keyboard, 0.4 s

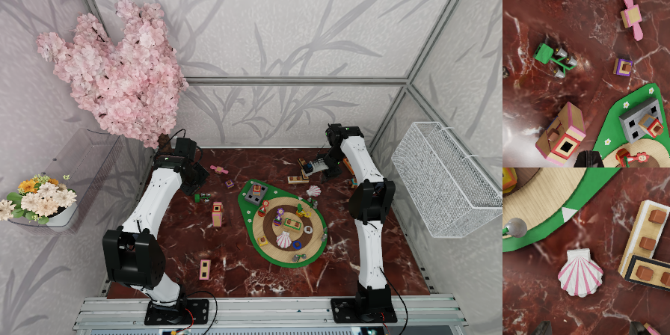R 292 771 601, -23 97 1, -33 -9 94, 53. L -182 693 505, 12 90 42, 69 -39 61, 0. Camera 882, 0 77 64, 100 0 0

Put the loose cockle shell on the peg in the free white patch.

R> a5 f43 s7 k5 q1
